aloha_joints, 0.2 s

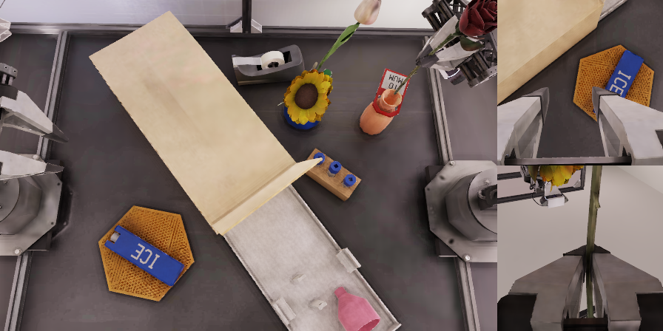R joints -89 2 40 76 114 40, 188 -279 275, -48 87 11, -88 -47 -9, 0. L joints 0 -44 24 1 75 -1, 1 225 342, 0 -58 -82, -100 0 -1, 32. Camera -148 -5 773, 30 0 -95, 1 -100 1
[-0.008, -0.776, 0.425, 0.020, 1.310, -0.013, 0.52, -1.549, 0.036, 0.706, 1.318, 1.996, 0.705, 0.00]

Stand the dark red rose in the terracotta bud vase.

[-0.008, -0.776, 0.425, 0.020, 1.310, -0.013, 0.53, -1.538, 0.020, 0.732, 1.317, 1.983, 0.686, 0.00]
